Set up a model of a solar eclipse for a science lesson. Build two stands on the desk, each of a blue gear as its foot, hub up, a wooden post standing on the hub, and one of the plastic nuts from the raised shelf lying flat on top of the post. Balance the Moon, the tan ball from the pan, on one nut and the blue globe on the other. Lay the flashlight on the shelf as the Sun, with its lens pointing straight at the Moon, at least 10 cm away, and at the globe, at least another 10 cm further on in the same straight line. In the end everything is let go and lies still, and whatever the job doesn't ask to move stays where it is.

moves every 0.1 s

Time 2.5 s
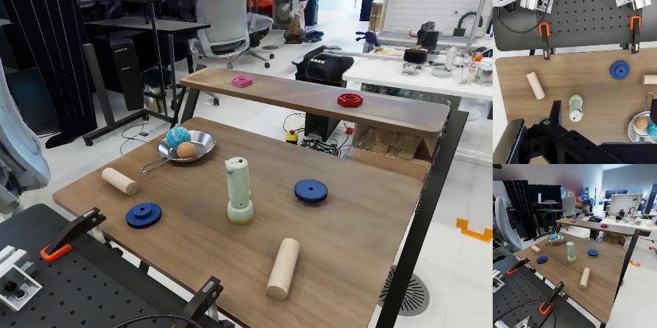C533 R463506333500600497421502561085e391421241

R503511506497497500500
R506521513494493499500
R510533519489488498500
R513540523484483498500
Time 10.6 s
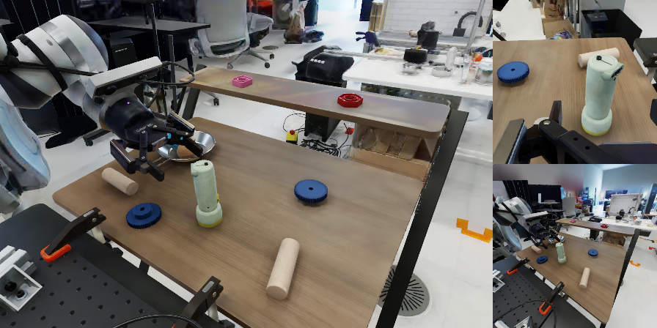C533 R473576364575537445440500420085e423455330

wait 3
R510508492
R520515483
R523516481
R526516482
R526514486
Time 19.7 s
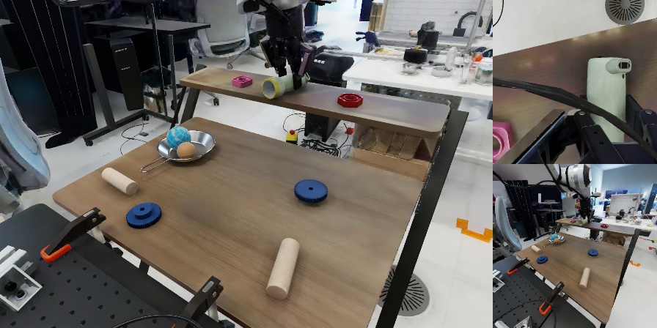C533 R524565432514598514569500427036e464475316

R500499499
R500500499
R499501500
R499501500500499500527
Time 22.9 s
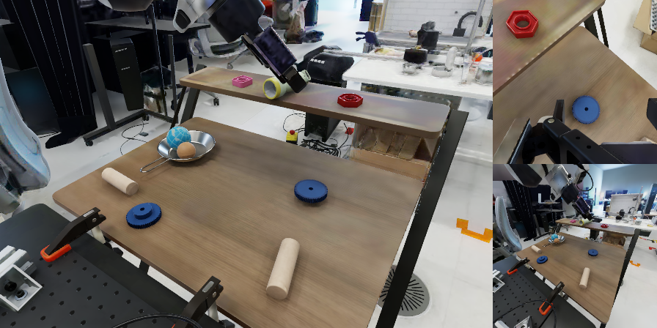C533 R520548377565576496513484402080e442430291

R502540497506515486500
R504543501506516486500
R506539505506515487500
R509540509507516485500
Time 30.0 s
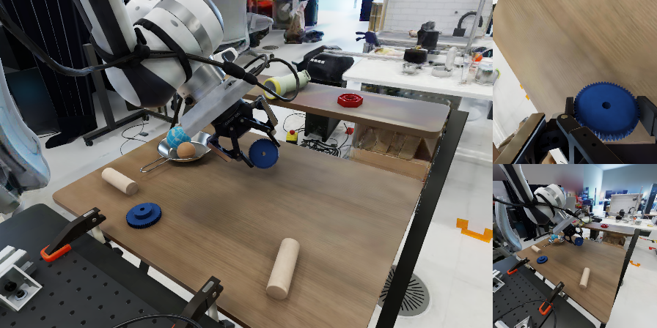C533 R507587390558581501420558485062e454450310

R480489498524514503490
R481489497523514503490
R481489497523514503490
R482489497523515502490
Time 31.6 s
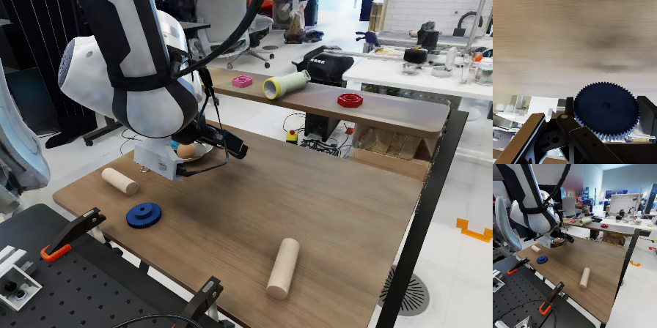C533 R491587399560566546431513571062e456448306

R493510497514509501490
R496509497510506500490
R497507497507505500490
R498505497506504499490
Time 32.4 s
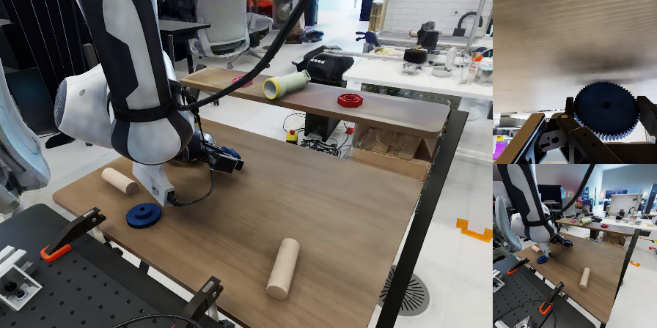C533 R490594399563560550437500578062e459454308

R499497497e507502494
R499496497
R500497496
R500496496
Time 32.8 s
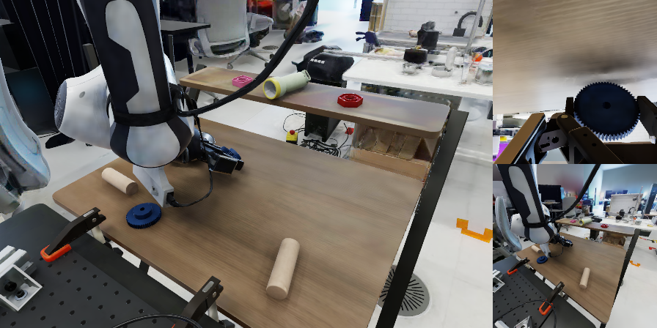C533 R490594399563559550439499579062e461455308

R499497496
R498497496
R499498497
R500498498
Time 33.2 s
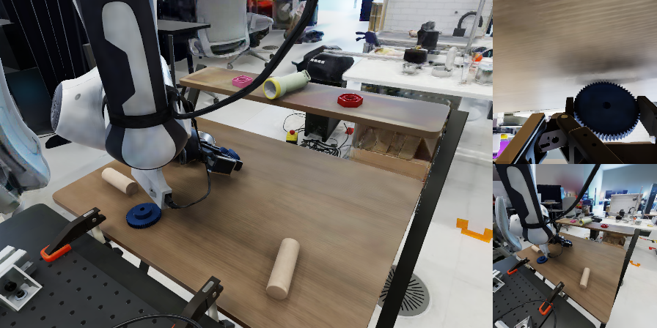C533 R489594398564559550439499579062e461455307

R501498499
R501498500
R501498500
R500498500
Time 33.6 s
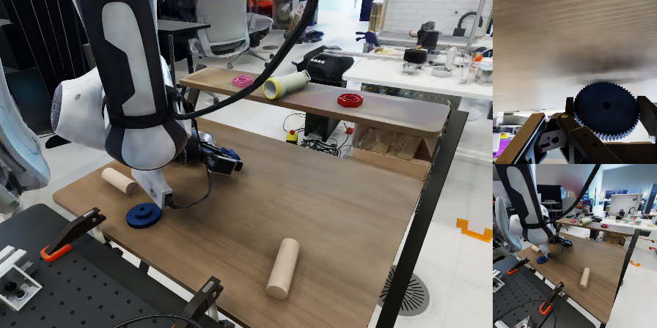C533 R490594398564559550439500579062e461455307

R500498500
R500498500
R500498500
hold
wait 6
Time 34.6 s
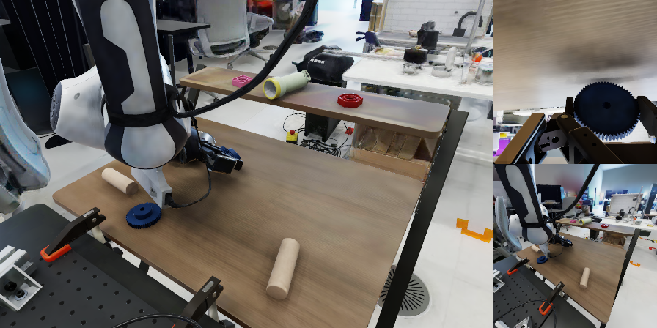C533 R490593398564559550438500579062e461455307

R500500500500500500514
R500500500500500500513
R500500500500500500513
R500500500500500500508
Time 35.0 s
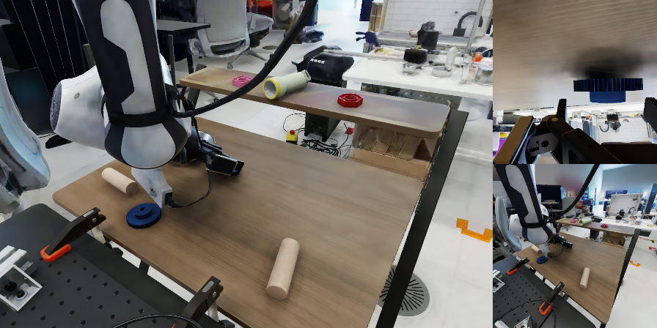C533 R490593398564559550438500579075e461455307

hold
hold
R495487497498498500500
R491473494497497500500
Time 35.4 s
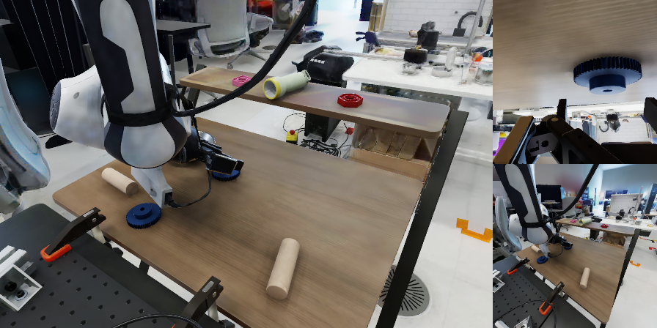C533 R489592398564559550438501578076e460454307

R482471493491493501500e485470485
R475472492486490501500e482469486
R469479492482487500500
R466486492480486500500
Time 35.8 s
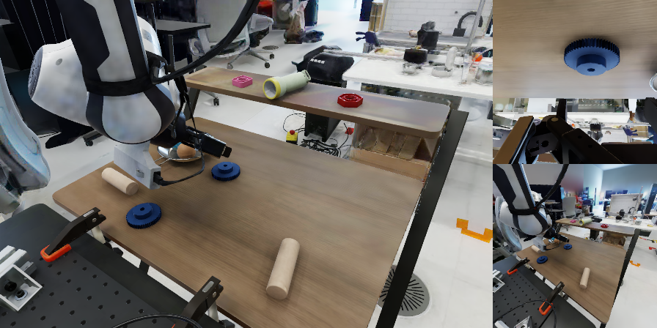C533 R482585397558565549429510570076e456446304

R465491493478485500500
R464494495478484500500
R464494497478483500474
R466495497478483500474
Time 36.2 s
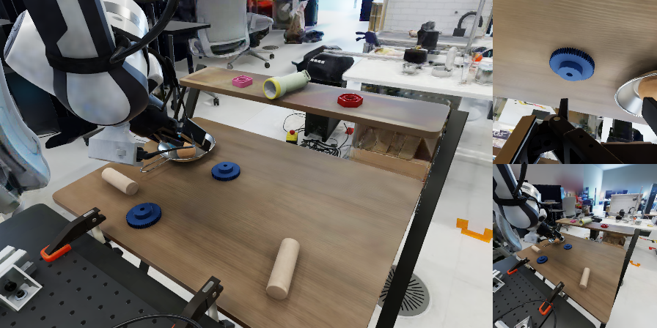C533 R470584396550575543419523553067e451442303

R468495497478483500477
R470495497478483500487
R471495497478483500500
R471495497478483500500
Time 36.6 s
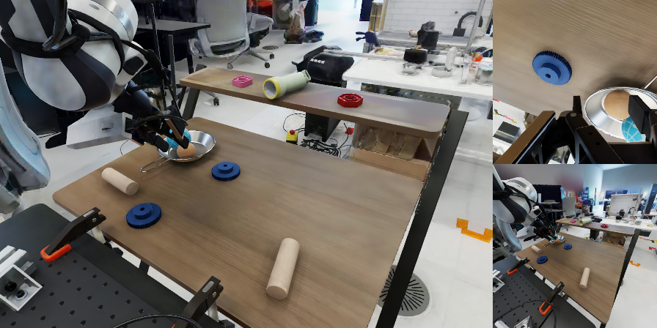C533 R460583395543584533411533532049e446439304

R472495498478483500500
R472495498478483500500
R473495498478482500500
R474495498478482500500
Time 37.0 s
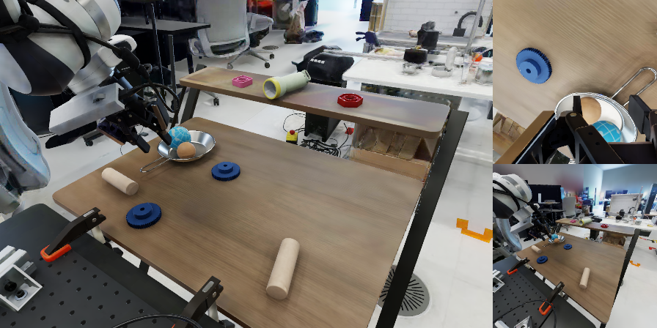C533 R451582394538590521408537508049e442437305

R475496498477483499500
R476496499477483500500
R476496501478483500500
R477497504478483501500
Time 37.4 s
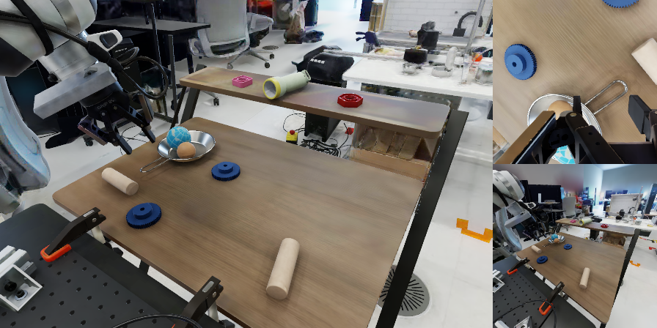C533 R444580391537593507409538483049e440437306

R477498505478483501500
R477501506477483502500
R476503508477484502500
R476504508476484503500
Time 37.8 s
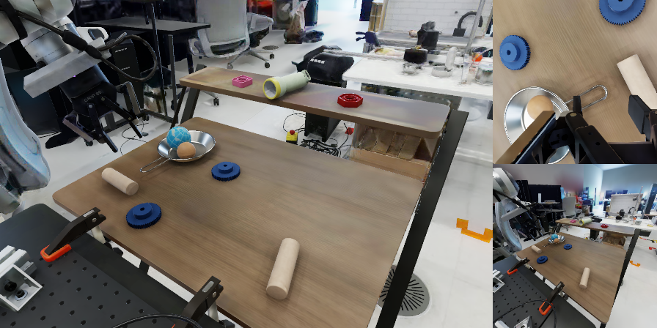C533 R438577390540592494415534459049e438438309

R476505509476484504500
R476506509476485504500
R477507508476485504500e498530531
R477508507476485505500e496531532
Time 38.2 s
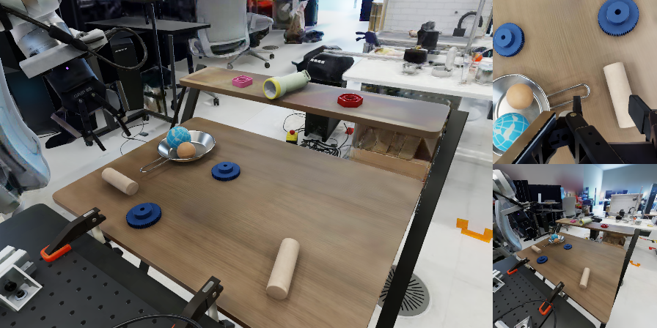C533 R432577390543588480425523438049e437443315

R476510506476485505500
R478512506477486504500
R483513506482491504500
R488517505487495504500
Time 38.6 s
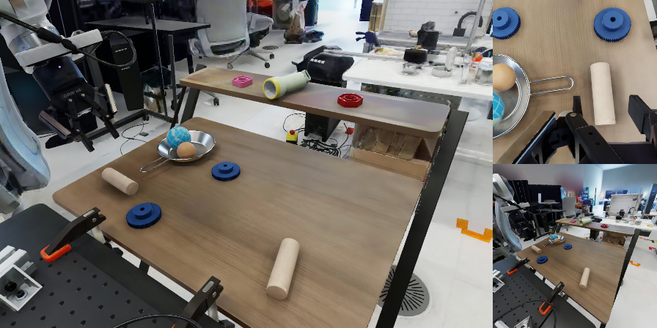C533 R427577390546584471435510424049e434448321

R493518504491498504500
R496518503493499503500
R497517503494500503500
R496516503494500502500
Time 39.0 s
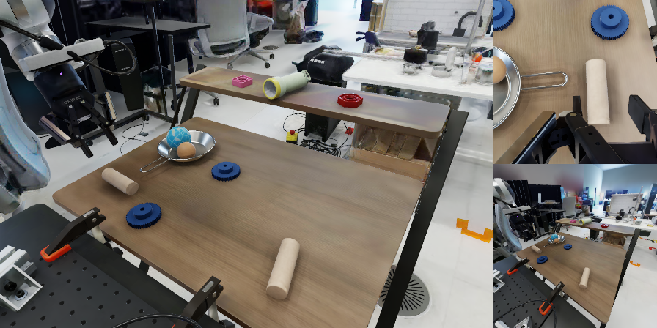C533 R426581389546583468437505422049e434452324

R496516504494500502500
R496514504495500502500
R497512505496500502500
R498510506497501502500
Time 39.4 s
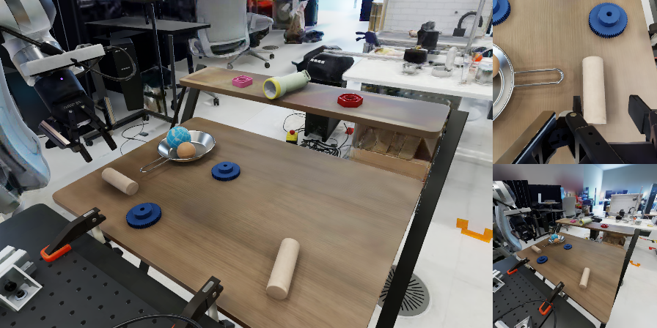C533 R425583388546582466438503422049e434454325

R500508506
R500507506
R500507505
R499507505
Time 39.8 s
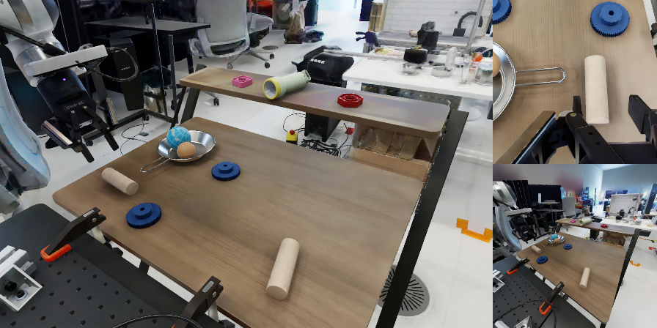C533 R425583389546582465438502422049e434455326

R498505503
R498503501
R498500500
R499498499
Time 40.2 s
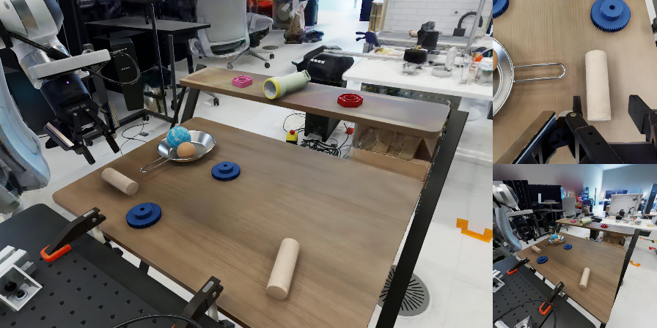C533 R425585390545582464437500422049e434457328

R499498499
R500498499
R500498498
R501498499
R501498499
R501498499
R501498499
R501498499
R506512495
R511525491
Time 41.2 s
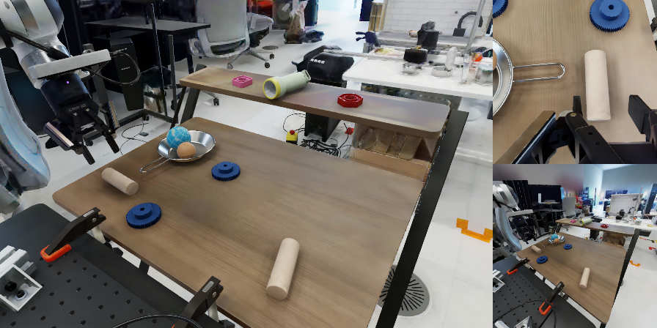C533 R425585390545582463437500423049e434458328

R513533489
R511538491
R509539493
R505531497503498500500
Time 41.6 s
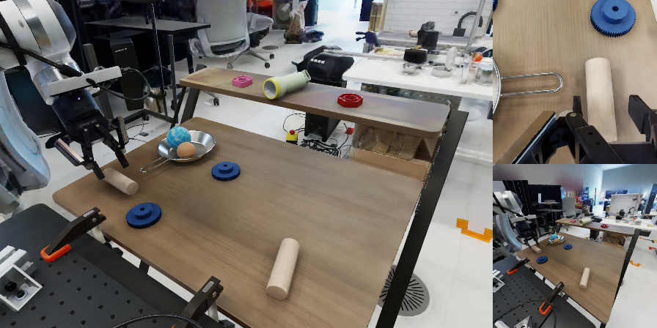C533 R430593386545581461437498423049e436460329

R501522500503499500500
R499514502504499500500
R498510504504499500500
R498509504504499499500
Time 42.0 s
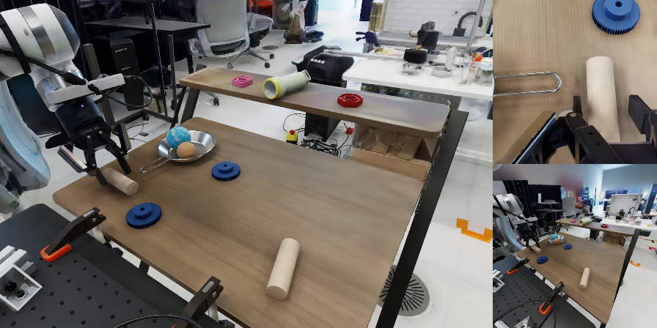C533 R430596386545581462437498422049e436461329

R498509503504500499500
R498509502503500500460
R498507500502500500460
R499504500501500500460
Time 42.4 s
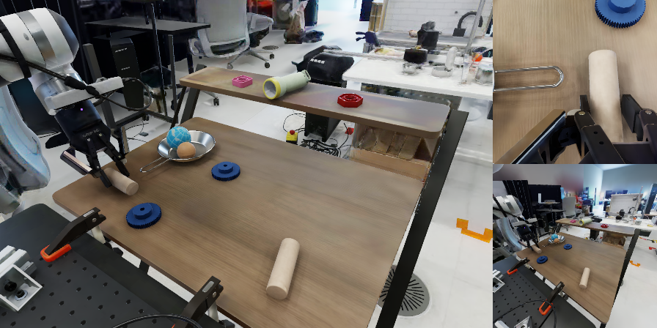C533 R430598386545582464438500422033e436462330

R500502500500501500464
R500500500500501500470
R500500500500501501470
R500484500499499502470
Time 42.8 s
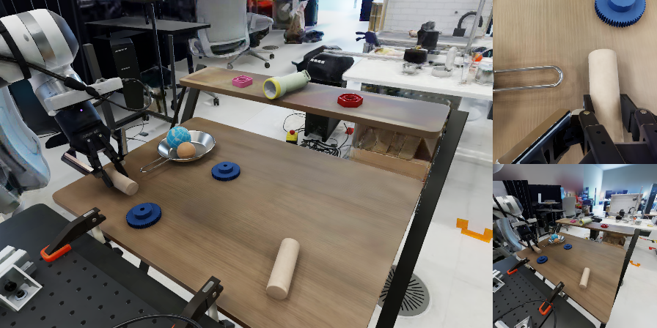C533 R430598386545582464437501422029e437462329

R500468500499497504490
R501461498497492510490
R504456494495487515490
R507461487493484519490
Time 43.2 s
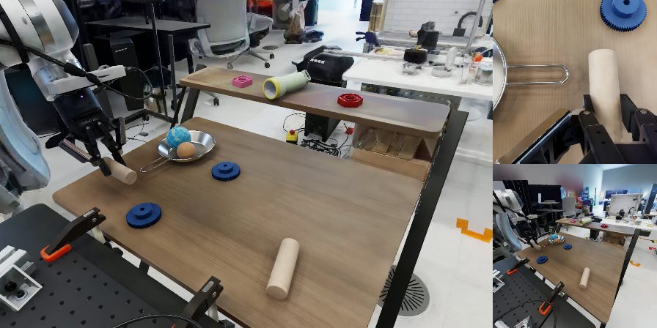C533 R429591388540585466443495418029e440458325

R509468482493482521490e515464466
R510476478493481521490e515468466
R510480476493481521490
R509482476493480521490
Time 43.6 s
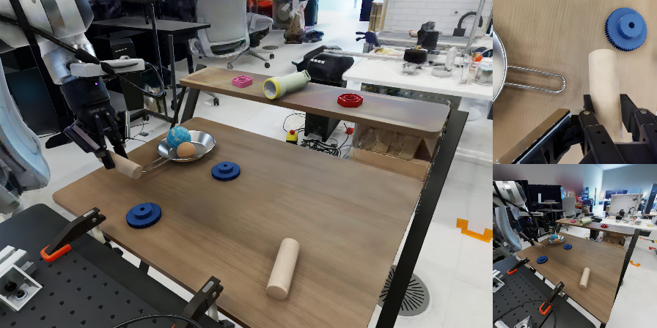C533 R433586384528590467460480411029e447452317

R508482477493480522490
R508483479493480522490
R507483480494480523490
R507484481494481523490
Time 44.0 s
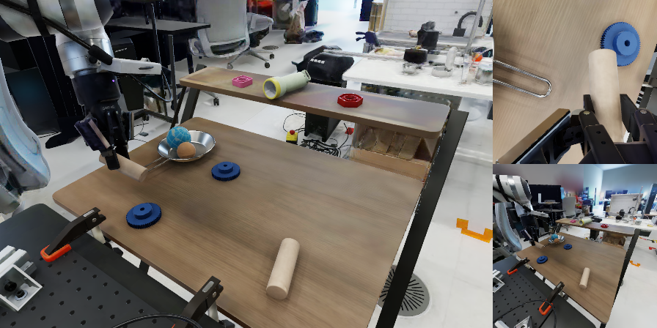C533 R437583379515593465482468407029e454450310

R506484482494481523490
R505485483494481523490
R504486484494480523490
R503487484493480523490
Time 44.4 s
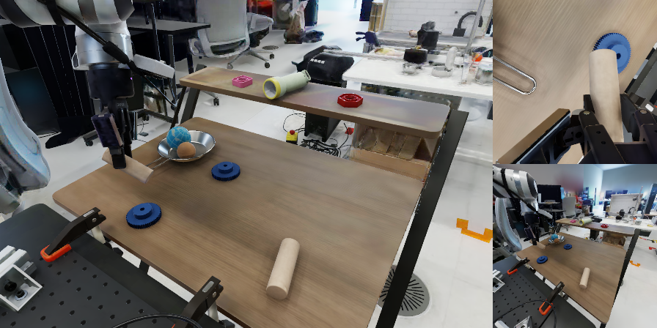C533 R440580375503593463505462407029e459450304

R502488484493480524490
R501488485493481525490
R501488488493481526490
R502488491493481526490e516517497
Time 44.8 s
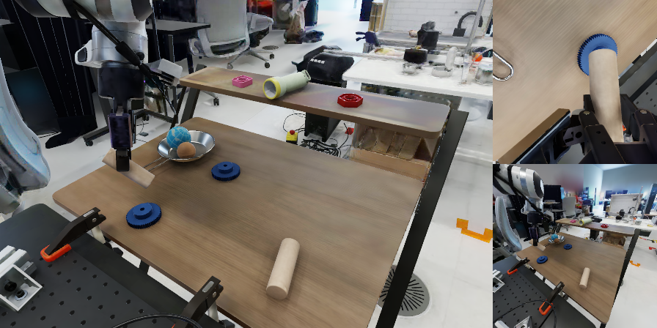C533 R443579369493590456530460413029e464452300

R502488493493481526490e515519500
R501488493493481527490
R501487494493481527490
R500487494493482527490
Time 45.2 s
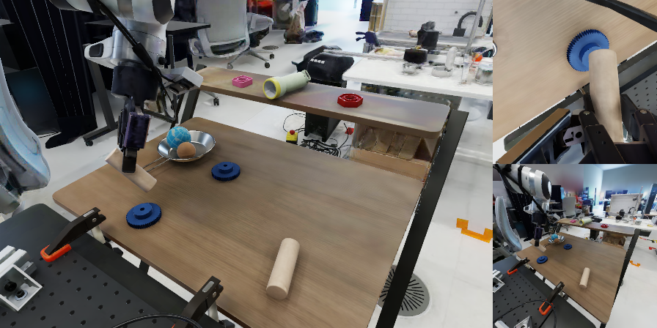C533 R445577365484584448552463423029e468456299

R500487495493482528490
R500488495493482528490
R500488495493482528490
R500490496493482528490
